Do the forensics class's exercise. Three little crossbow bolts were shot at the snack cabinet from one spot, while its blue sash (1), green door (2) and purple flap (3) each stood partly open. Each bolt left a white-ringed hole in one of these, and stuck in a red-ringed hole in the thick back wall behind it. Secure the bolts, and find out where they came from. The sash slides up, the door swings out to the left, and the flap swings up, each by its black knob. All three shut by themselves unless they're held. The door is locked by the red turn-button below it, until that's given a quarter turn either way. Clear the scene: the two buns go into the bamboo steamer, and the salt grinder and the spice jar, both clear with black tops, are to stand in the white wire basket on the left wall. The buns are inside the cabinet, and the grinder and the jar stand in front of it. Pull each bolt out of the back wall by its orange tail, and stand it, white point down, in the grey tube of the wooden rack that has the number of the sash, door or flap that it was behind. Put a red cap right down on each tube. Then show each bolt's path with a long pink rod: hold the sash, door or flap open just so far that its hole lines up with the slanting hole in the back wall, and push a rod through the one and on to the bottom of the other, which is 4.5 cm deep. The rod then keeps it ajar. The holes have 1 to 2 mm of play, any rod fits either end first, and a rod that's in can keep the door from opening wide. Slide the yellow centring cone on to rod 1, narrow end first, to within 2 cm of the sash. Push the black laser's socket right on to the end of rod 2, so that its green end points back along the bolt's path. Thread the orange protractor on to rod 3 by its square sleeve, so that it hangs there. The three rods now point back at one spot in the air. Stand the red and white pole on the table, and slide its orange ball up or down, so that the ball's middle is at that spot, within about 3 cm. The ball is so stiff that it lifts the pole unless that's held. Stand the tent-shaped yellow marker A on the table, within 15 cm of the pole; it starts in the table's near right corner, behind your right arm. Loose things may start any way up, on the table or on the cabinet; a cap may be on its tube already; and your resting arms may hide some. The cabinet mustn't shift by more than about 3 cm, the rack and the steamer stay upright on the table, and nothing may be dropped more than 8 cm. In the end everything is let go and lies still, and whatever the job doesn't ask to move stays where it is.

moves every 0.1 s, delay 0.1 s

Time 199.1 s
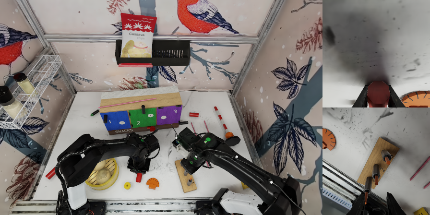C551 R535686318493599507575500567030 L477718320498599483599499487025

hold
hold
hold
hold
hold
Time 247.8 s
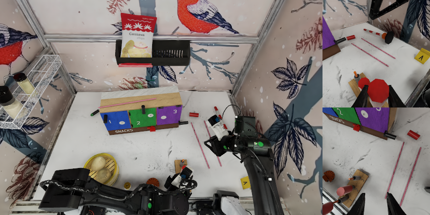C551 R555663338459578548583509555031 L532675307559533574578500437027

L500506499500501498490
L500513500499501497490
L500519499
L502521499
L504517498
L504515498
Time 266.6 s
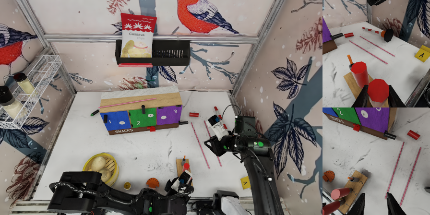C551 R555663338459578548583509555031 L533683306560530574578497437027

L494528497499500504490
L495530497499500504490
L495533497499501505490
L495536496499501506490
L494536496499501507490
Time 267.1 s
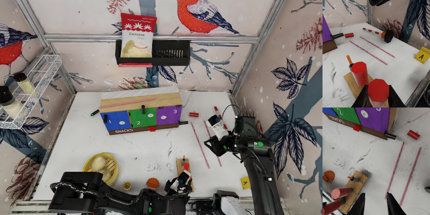C551 R555663338459578548583509555031 L533683306561528574578496438027

L495533496499501506490
L495530496499501506490
L495528497499501505490
L495528497499501506490
L495528496499501506490
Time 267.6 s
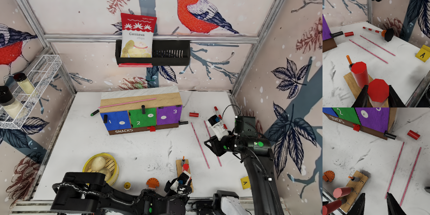C551 R555663338459578548583509555031 L533685306561529574578496438027

L494528496499501506490
L494525497499501506490
L496516497500501504490
L498510500500500503490
L497514499499501505490
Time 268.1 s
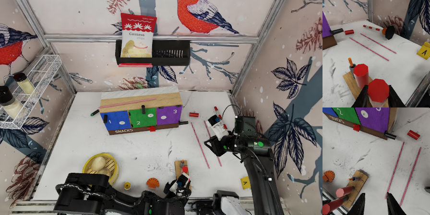C551 R555663338459578548583509555031 L532688306560528575579496438026

L497516498499502506490
L497516498499502507490
L497516498499502506490
L497514499499502506490
L498510499500501505490
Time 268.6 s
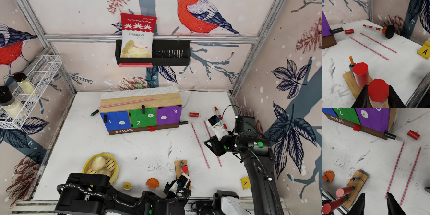C551 R555663338459578548583509555031 L532690306560529575579497438026

L498505500500501503490
L499502500
hold
hold
L500498501
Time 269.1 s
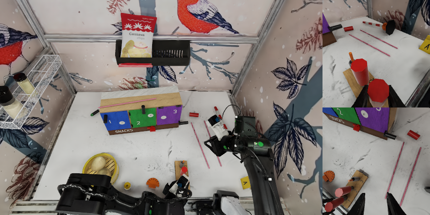C551 R555663338459578548583509555031 L531692305559532574578500437026

L500498501
L500498500
L501498500
hold
L500498500
hold
R502504514500495498500 L501498500500500500516
R504509528500491497500 L500498500500500500516
R505512540501487496500 L500498500500500500514
R503506534503489497500 L501497500
R503502534506487497507 L501497500
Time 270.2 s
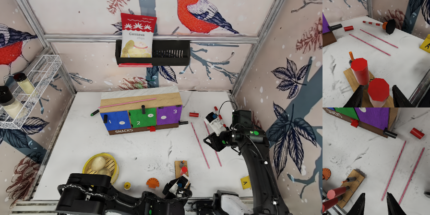C551 R556668345458581540579511560031 L531692305559532574578500437041

R503499536508486497507 L501497500
R504503544507484497500 L501497500
R503505534505487498500 L501497500
R503506532506487498500 L501497500
R504506533507486497500 L501497500
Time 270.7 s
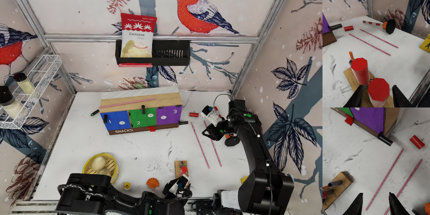C551 R558673358456583535570508571037 L531692305559533574578501437041

R505509541506484497500 L501497500
R504508532505487498500 L501497500
R504509531505487498508 L499495497
R505509531506486498508 L496493494
R506511539506484497500 L493491491
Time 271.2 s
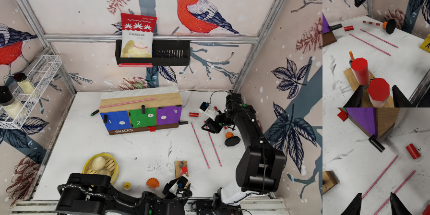C551 R560678370455584530559502581043 L531692305559533574578501437041

R504510529504487498500 L494492492
R504511528504487498500 L490493490
R505510529504486498500 L487494490
R506513537505484498500 L484493488
R504513524502487499500 L487494491
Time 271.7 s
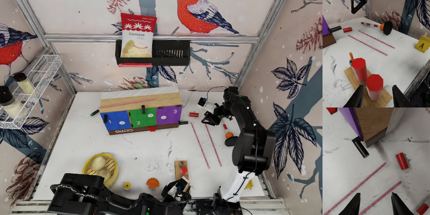C551 R562683385454584528545494589045 L529688301561532572576500435041

R504516521502487499500 L489498497500497500500
R505515523502485498500 L491502501500496500500
R507517532503484497500 L493504502500497500500
R505515522502487499500 L494502501
R506519517500487498500 L494502501
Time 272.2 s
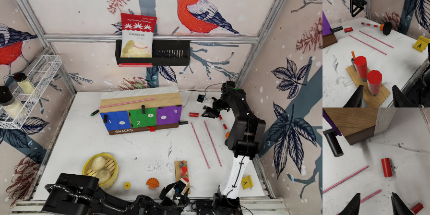C551 R565690400454585527530486594045 L528687299561533572577500436041

R507520517500487498500 L496500501
R508522524502486497500 L498499500
R506522516500488498500
R501525504498491499500
R498523499497494500500
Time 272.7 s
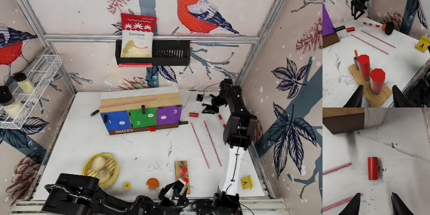C551 R567696411454585525515480597045 L526687300560532574578499437041

R496522498497496500500
R495523499497497500500
R495524499497498501500
R496522499497498501500
R495522498496498500500
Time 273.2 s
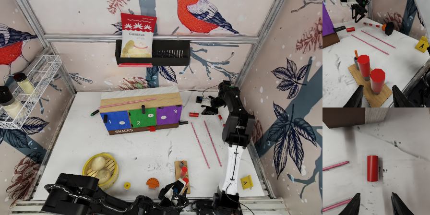C551 R568701412454585524512479597045 L526687300560532574578499437041

R494521498496498500500
R493520498497498500500
R493518499497498500500
R495516497497498500500
R496515496496499500500
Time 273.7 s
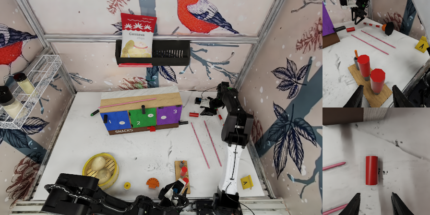C551 R567704413454585524511479597045 L526687300560532574578499437041

R496513495496499500500
R496512495496499500500
R496512494496499501500
R496512494496499501500
R497512494496499500500
R497509495497499500500
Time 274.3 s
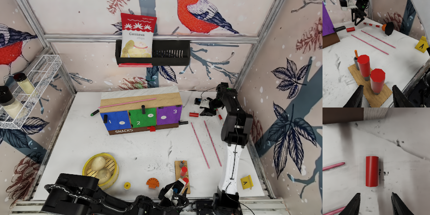C551 R566706413454586523511480597045 L526687300560532574578499437041

R498505497
hold
hold
hold
R498506501
R494512502
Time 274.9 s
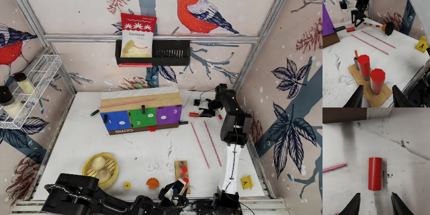C551 R565708412453586521510481598045 L526687300560532574578499437041

R494511503
R493512504
R493511505
R494511505
R496508505
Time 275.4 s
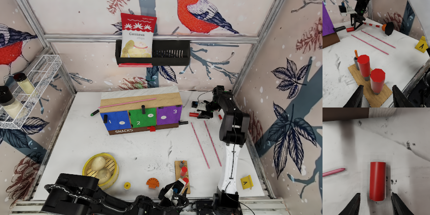C551 R563712412453586520508481598045 L526687300560532574578499437041

R496507505
R497507504
R496508504
R495509503
R496508503
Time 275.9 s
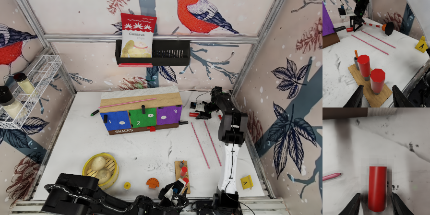C551 R561715413453586520508481598045 L526687300560532574578499437041

R497505502
R499503502
R499504502
R499503502
R499504502499501501460
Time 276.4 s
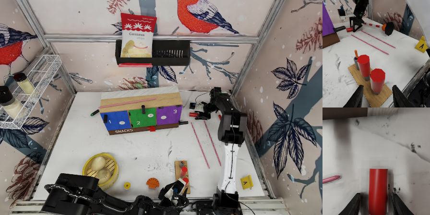C551 R561716413453586520509482598045 L526687300560532574578499437041

R499503501499501501460
R499502501499500501475
R500502501499500500475
R500501501499500500475
hold
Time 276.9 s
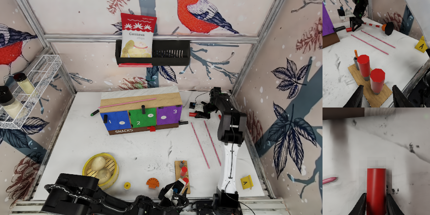C551 R560716414453586521510481598027 L526687300560532574578499437041

hold
hold
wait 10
R500492499
R500483499
R499470494500500501490
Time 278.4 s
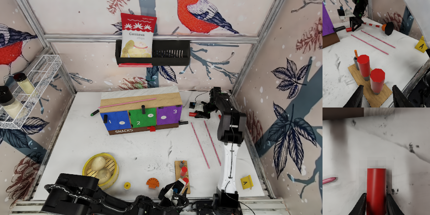C551 R560716414453586520510482598027 L526687300560532574578499437041

R497456489501500503490
R497450489502500505490
R494440483504501508490
R492433477506501511490
R489430471506502514490
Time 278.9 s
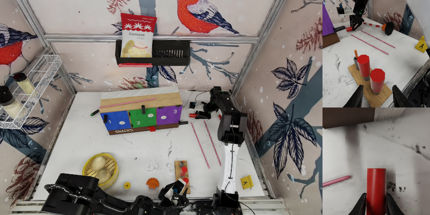C551 R560713408453587515510489599027 L526687300560532574578499437041

R487431470506503516490
R487435470506504517490
R487439469505504518490
R486443469505505518490
R484445469505506519490
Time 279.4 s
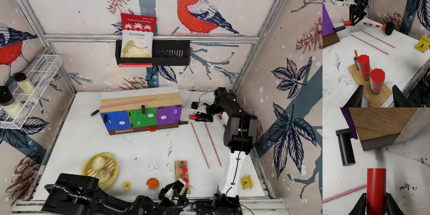C551 R555699394442581513513493599027 L526687300560532574578499437041

R482447467504506519490
R481448468504507519490
R480450468504507520490
R479452467504508520490
R477454467504507520490 L492489504499502496500
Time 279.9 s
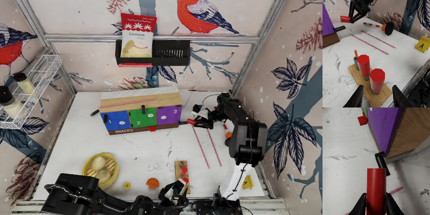C551 R549690378431571514521501598027 L526687300560532574578499437041

R476455468504507520490 L485479508497504492500
R474456468504507521490 L478469513495505488500
R471457469505506521490 L478464516495506485500
R467457470507504520490 L479465517496507484500
R465457472508503520490 L480470515497508485500
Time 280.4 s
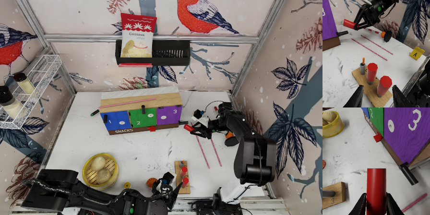C551 R541683363422560517529511595027 L519677303566528570574486435041

R464456475510501520490 L480470516499508485500
R464455477511500520490 L480468516500508484500
R464454479513500519490 L480467517501508484500
R474460487511500516490 L488477510502507489500
R471452484513498518490 L482473513505507487506
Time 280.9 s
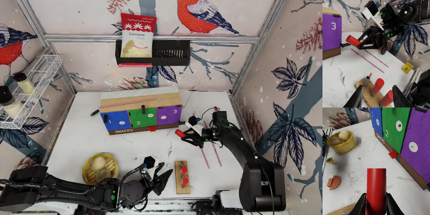C551 R528676351414547520529512595027 L510664312574515566566469432041

R465444479515496521490 L474468518507508484506
R457435467517494524490 L461459526511508481500
R457425464519493526490 L459448526514508478500
R473435478516495521490 L477462510513509484500
R483444486514497518490 L495476502510509491500
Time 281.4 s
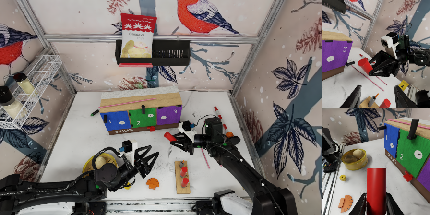C551 R512662339405525519521508597027 L493648326575489565556460428046

R490455490511499514490 L508488499507509496500
R491461487511498513490 L509492504506506498500
R492462486512498511490 L506489507505504497500
R495464488512499510490 L506485505505503496500
R497467490512500509490 L505482504505503496500
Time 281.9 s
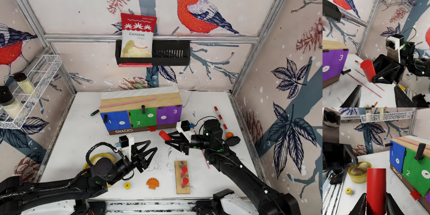C551 R508656337403516518519508598027 L495647327579486560551461423046

R498470490511500509490 L504483504505502496500
R498471490511500508490 L504486505505502496500
R498471490511500508490 L504487505504502497500
R499470490511500508490 L504487505504501497500
R501473491511500507490 L503487503504501497500
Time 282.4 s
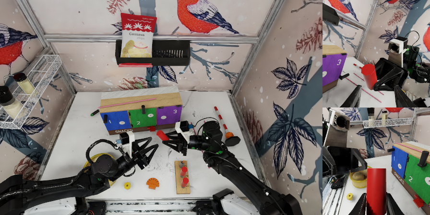C551 R505652335402511517518507598027 L497644329579482558549462421046

R503475492511500506490 L502490502503501497500
R504477493510500506490 L502493502503501498500
R504478493510500505490 L501493501503501498500
R504478493510500505490 L502493501502501498500
R504479493510500505490 L501494501
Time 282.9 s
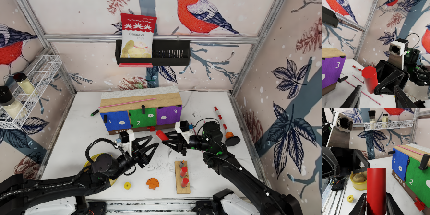C551 R505651335402510517518506598027 L497643329579480558548462421046

R503481494509500505490 L501494501
R502488497506500503490 L501495501
R501495499 L501497500
hold
hold
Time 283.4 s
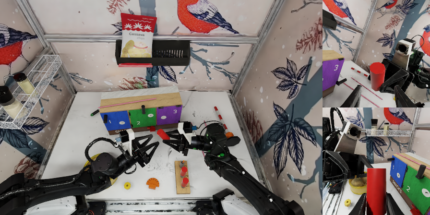C551 R506646333402504518518499598027 L497641329579478557547462420046

hold
hold
L506499505
L510496509500500500500
L512495510
L510494509
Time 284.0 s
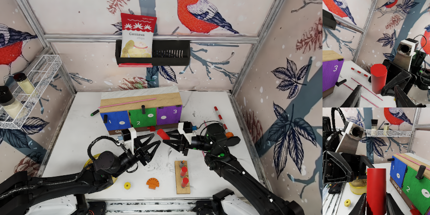C551 R506646333402504518518498598027 L499641331579478557547463420046

L509495506
L508495506
L505497503
L505497503
L505497504
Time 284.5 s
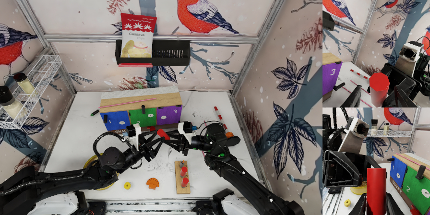C551 R506646333402504518518498598027 L503640334579478557547463420046

L507497505
L507498505
L504499503
L502499502
hold
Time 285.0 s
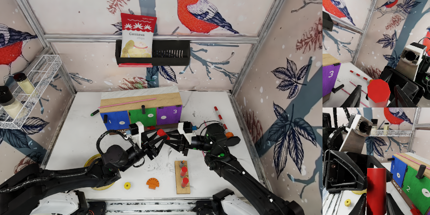C551 R506646333402504518518499598027 L505639335579478557547463420046

hold
L500499500500500499460
L500500500500500499460
L500500500500500499473
L500500500500500499474
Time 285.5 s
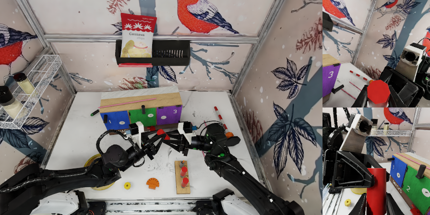C551 R506646333402504518518499598027 L505639335579478556547463420027

L500500500500500499474
hold
hold
hold
hold
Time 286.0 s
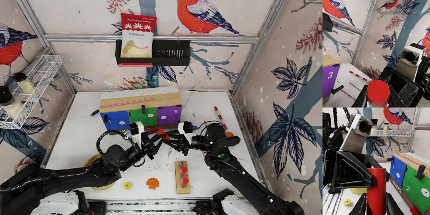C551 R506646333402504518518499598027 L505639335579477556546463419027

R499500500500500500520
R499500500500500500520
R500500500500500500518
hold
L500503500
L500503501
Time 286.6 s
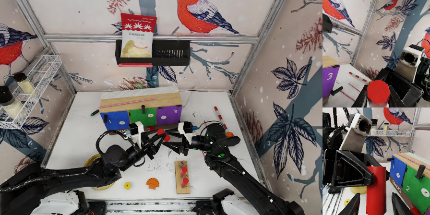C551 R506646333402504518518499598045 L505638335579476556546463419027

L500503501
L500503500
L500503500
L500503500
R514501498 L500503500
R529502496499501499500 L500503500
R541502493 L500503500
R532502490 L500502500
R526514491495501498500 L500503500
R526526496491506496500 L500503500
